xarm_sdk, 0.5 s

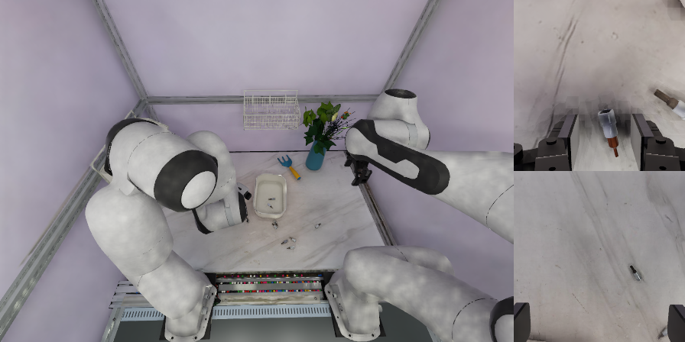R 335 -308 319, 1 0 -100, -100 1 -1, 85. L 317 146 22, 10 -7 -99, -60 -80 0, 34. Camera -117 53 893, 63 -1 -77, -1 -100 0
right.set_servo_cartesian([334.8, -307.6, 318.8, -179.6, -0.2, -90.5])
right.set_gripper_position(850)
left.set_servo_cartesian([317.1, 145.9, 22.1, -179.8, -6.9, -36.6])
left.set_gripper_position(338)

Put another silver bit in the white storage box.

left.set_servo_cartesian([317.9, 145.2, 19.9, -179.9, -6.7, -36.6])
left.set_gripper_position(306)
